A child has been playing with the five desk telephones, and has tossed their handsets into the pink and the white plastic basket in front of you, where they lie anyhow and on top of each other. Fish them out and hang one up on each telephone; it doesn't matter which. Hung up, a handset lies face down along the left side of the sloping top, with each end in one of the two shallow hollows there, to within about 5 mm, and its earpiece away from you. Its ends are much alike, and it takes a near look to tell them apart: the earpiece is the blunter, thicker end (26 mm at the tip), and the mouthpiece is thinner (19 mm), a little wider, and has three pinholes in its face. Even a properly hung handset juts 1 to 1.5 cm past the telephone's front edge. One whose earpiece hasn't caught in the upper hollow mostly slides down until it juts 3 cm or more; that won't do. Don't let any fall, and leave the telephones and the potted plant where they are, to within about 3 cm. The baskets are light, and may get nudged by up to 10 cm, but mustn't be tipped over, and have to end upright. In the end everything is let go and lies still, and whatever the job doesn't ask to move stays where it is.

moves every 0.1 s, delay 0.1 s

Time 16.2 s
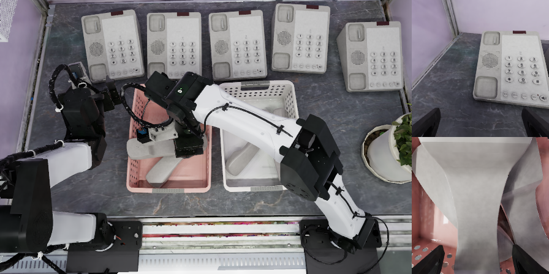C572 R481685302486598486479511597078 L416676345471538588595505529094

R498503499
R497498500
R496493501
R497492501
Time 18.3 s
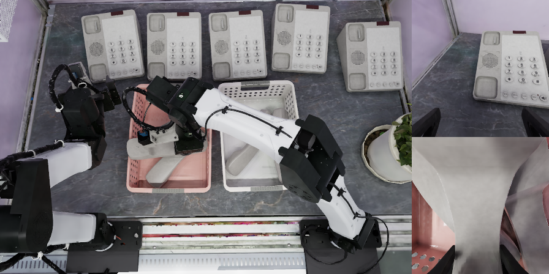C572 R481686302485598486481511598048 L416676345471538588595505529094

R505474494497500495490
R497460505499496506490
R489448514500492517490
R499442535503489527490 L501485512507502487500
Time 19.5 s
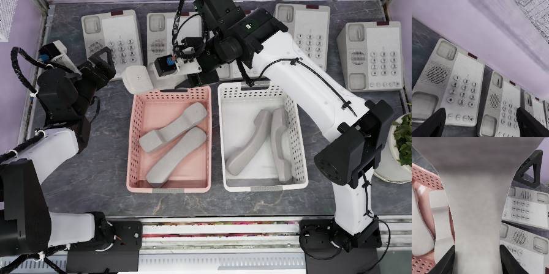C572 R475648334425566496464465587048 L429661356515527595576435507080

R462478556532480541490 L563471485490532449500
R475469550537480541490 L561468479485533451500
R485462544541479540490 L559465475482534453500
R501466537543480537490 L552462475480534458500
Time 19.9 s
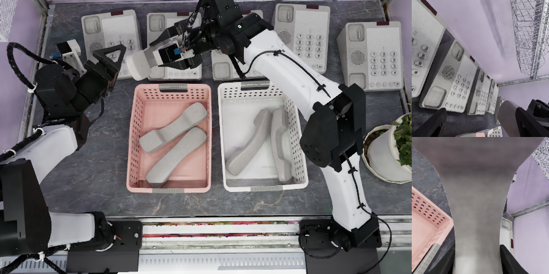C572 R465647349408538495469434569048 L445655352551520583536407500079

R512473532544481533490 L547461475479533462500
R522487527540485526490 L541464481482528470500
R527501523535489521490 L536470487484523477500
R523519518524493513490 L531480494489517485500
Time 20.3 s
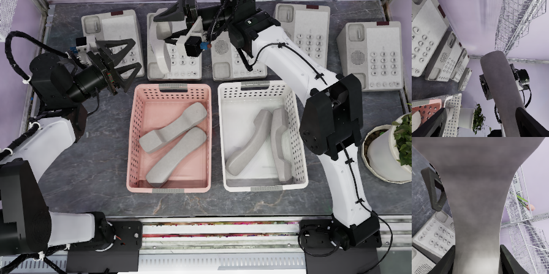C572 R469638359401512489485408535048 L458645347577510563503401512079

R518531514515496508490 L528485499494512491500
R510529510508498504490 L518490501498508496500
R505522508505499502490 L510491501501505498500
R501515506504500501490 L503491502502503499500
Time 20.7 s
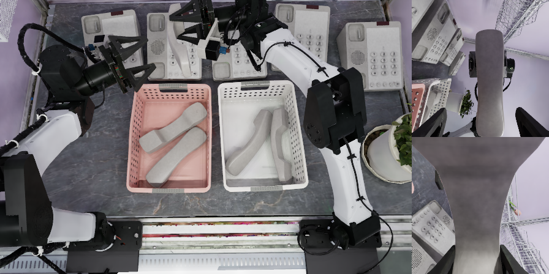C572 R476642362401505486492403522048 L465643346584507553495402521079

R500512506503501501490 L502493501
R500512507 L502493502
R500513507 L502493502
R500514507 L502493502
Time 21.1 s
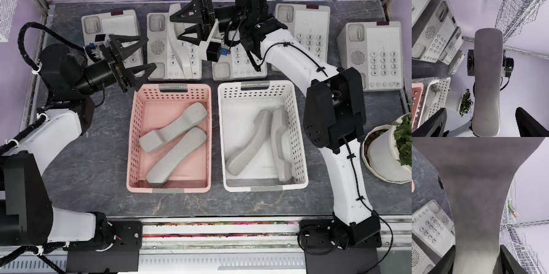C572 R476642362401504485493402518048 L466642346585507552495402521079

R500513506 L501495501
R500509504 L501497500
R500502503
R500498501
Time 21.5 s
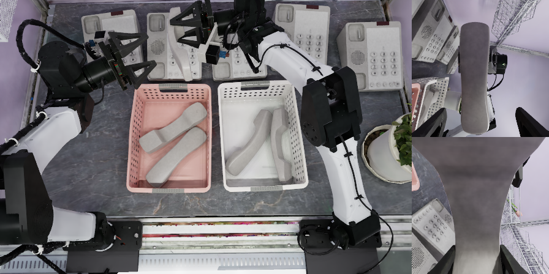C572 R475646363401505485492402519048 L466641346586506551495402520079

R500497501
R500497501
R500498500
R500498500
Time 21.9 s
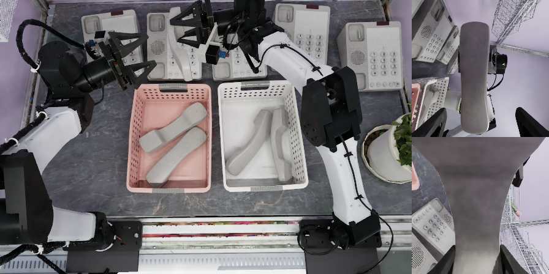C572 R475646363401505485493402519048 L466641346586506551495402520079

R500498500
R500498500
R500498500
R500498499
R500498500 L504499506502497499500
R500498500 L508498512505495498500
R501498500 L518505516503495497500
R500498500 L523511518501495498500
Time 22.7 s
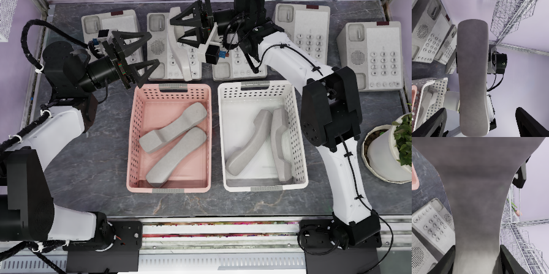C572 R475646363401505485493402519048 L469641347586504551494402518079

R500498500 L525510518500496498500
L523504518500497499500
R500498500 L517498516502497499500
R500498500 L513496513502498500500
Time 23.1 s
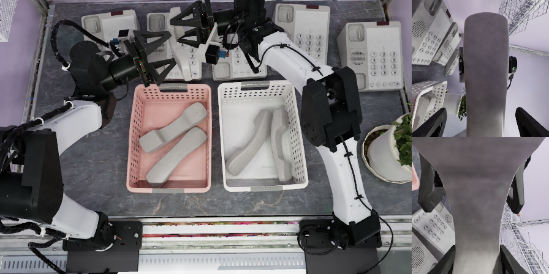C572 R475646363401505485492402519048 L479645351587504550493402519079

R500498500 L506499509
R500497500 L501500506
R500498500 L498502504500497500500
R500498500 L497502503499497500500
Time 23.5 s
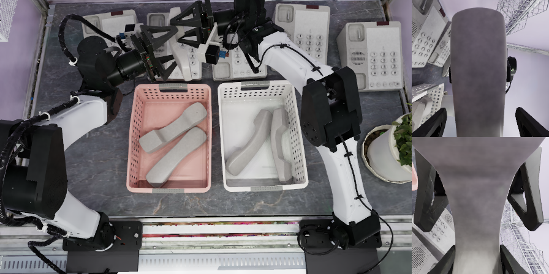C572 R475646363401505485492402519048 L482644353587502550493402518079

R500497500 L497502503
R500497500 L497502503
R500498500 L498503502
R500498500 L498502501
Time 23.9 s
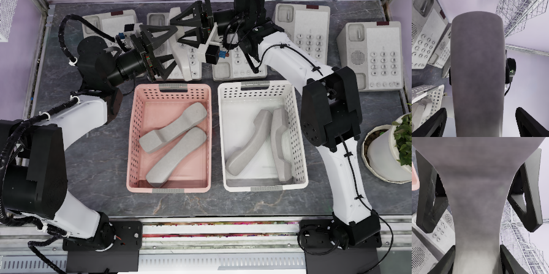C572 R475646363401505485492402519048 L481644353586502551492402517079

R500498500 L499502501
R500498500 L499502500
R500498500 L499502499
R500498500 L500502499
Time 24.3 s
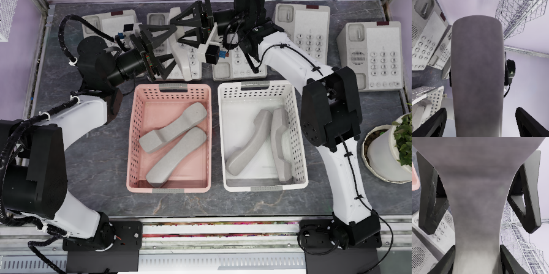C572 R475646363401505485492402519048 L481644354585503552492402518079

R500498500 L500502499
R500498500 L500502499
L500502499
L500502499
L500502499
L500502499500500500460
L500502499500500500460
L500502500500500500460
L500501500500500500460
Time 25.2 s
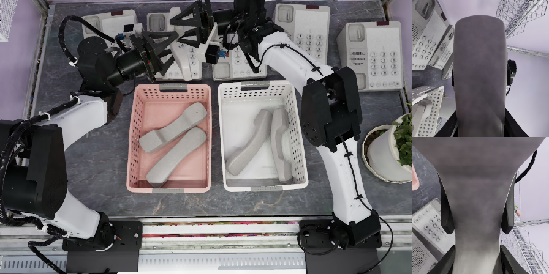C572 R475646363401505485492402519048 L481644354585503552492402518044

L500501500500500500460
L500501500500500500460
R500499500500500500526
R500499500500500500526
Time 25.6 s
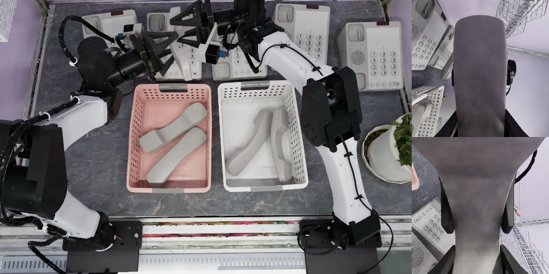C572 R475646363401505485492402519049 L481644354585503552492402518044

R500499500500500500523
L500496501
R501502499 L500493501
R501502499 L500493501
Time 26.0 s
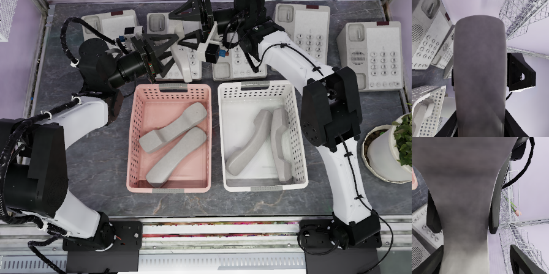C572 R475645363401505485493402519073 L481646354585504552492402520044

R508510503493503496500 L500494501
R515518506486507491500 L500494501
R523516506473514484500 L500494500
R530510506463521477500 L500494501
R545493501459524476500 L493505510501495506490
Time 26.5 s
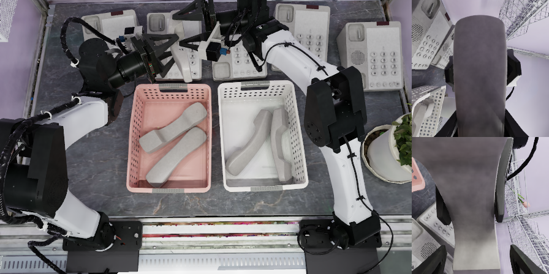C572 R479648365401511492487407533073 L481646354585504552492402520044

R557483496457525476500 L486516519501490513490
R548495479458523474500 L478531531500487521490
R533513464458520471500 L472544539498486527490
R502541445463511467500 L468550544498487533490
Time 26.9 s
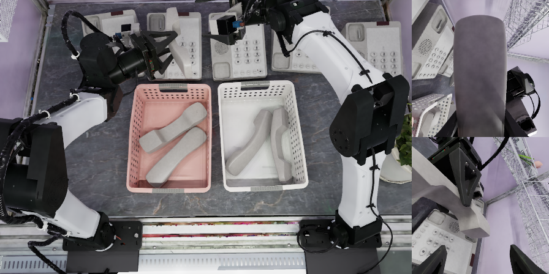C572 R494639365406532510482427566073 L478649359581512558501402518044

R478560431468504465500 L468556544497489537490
R464570422476496463500 L472552535498492544490
R464571420483493463500 L475546527499495548490
R473570422489490463500 L478537516500499554490
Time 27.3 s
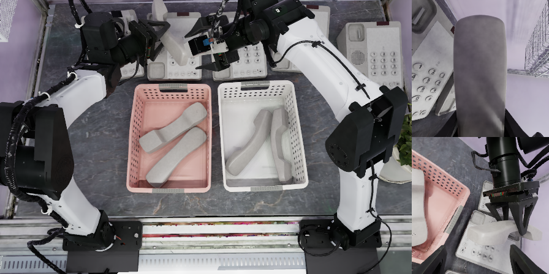C572 R485650345420561500465454581073 L470660374564536568531407519044

R480572425493489463500 L480531509501502558490
R491570425496487461500 L484526500499506560490
R499567423497486460500 L482524495497508559490
R509554432499487463500 L479524492495509556490
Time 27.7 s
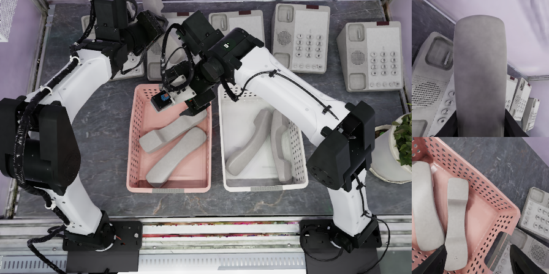C572 R475663320444582489442471576073 L466663379540559571573433515044

R516539442500488468500 L477524490494510552490
R520526460500492475500 L476526491493510547490
R520520469499493479500 L478525492493510542490
R518517483498496485500 L483530497493509533490
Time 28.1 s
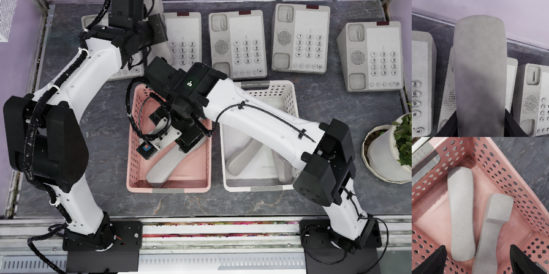C572 R475670301468594487428485567073 L462666379515572568596473507044

R514515490498498489500 L489533501494507526490
R511516493497498491500 L492535500494505518490
R508515492496498493500 L494534497494503512490
R507515492496498493500 L495523496496502508490
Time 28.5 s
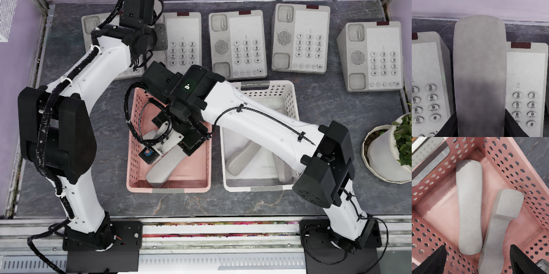C572 R477670301474596488427488567073 L459674379503577563600495502044

R506514492496498494500 L496515496497502505490
R505514493496498495500 L497512496497501504490
R503512494497498496500 L498513496497501504490
R502508496498499497500 L498512496497501504490
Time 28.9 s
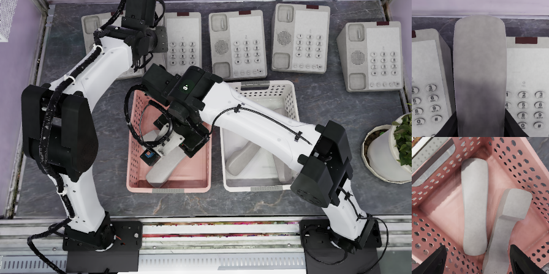C572 R479672300477596486426492567073 L459675379502578563600497501044

R501504498 L498512496497501504490
L498512496497501503490
L499510496498500502490
R499498501 L500507496
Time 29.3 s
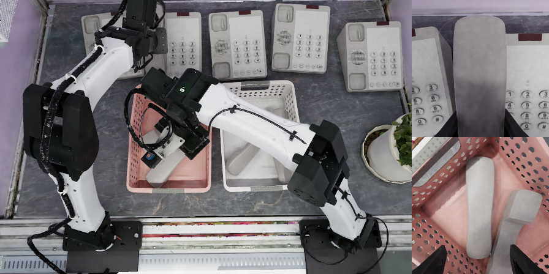C572 R479674299480597484425495566073 L458677379500579562600500500044

L500503498
hold
L500498501
L500498501
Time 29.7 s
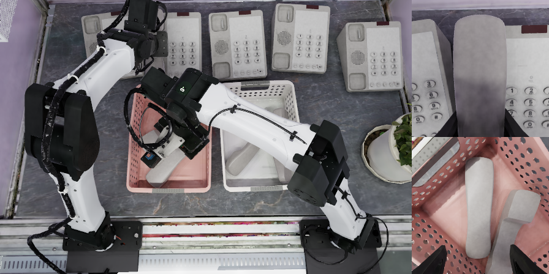C572 R479674299480597485425495566073 L458679378499579561600501500044

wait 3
L499503504
L498508507501501500490
L497513507
L497516505
L498514503
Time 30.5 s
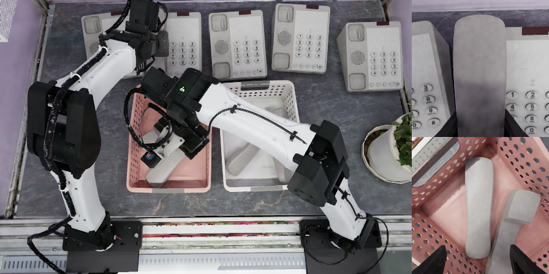C572 R479674299480597485425495566073 L458681379499579562600501500044

L498511503
L498508504500500499490
L498506503
L498505502
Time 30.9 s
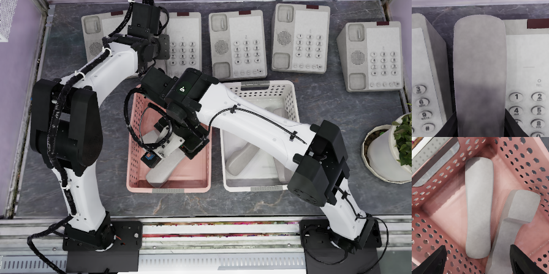C572 R479674299480597485425495566073 L459684379499579562600501499044

L497504501
L497503501
L497503500
L497503500
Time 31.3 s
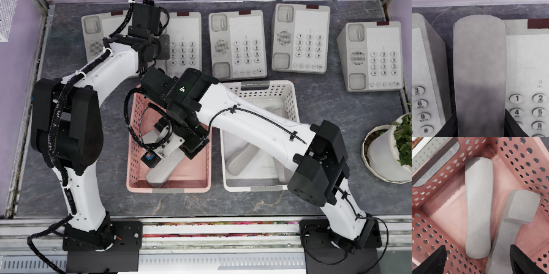C572 R479674299480597485425495566073 L459685380499579562600501499044

L497503500
L498503500
L498502500
hold
hold
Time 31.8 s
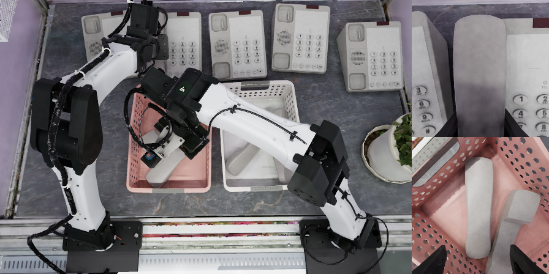C572 R479674299480597485425495566073 L458685380499579561600501500044

hold
hold
hold
hold
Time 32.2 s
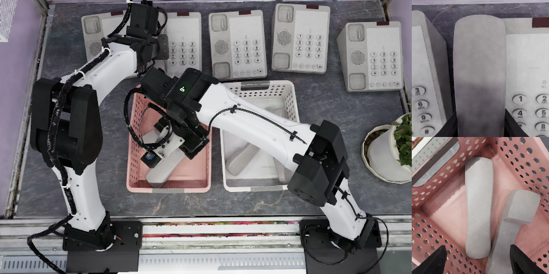C572 R479674299480597485425495566073 L458685380500579561600500499044

R493509500499501501500 L500500500499500501524
R485519499498503502500 L500500500499500501524
R482533497497503501500 L500500500499500501522
R482545495497502499500
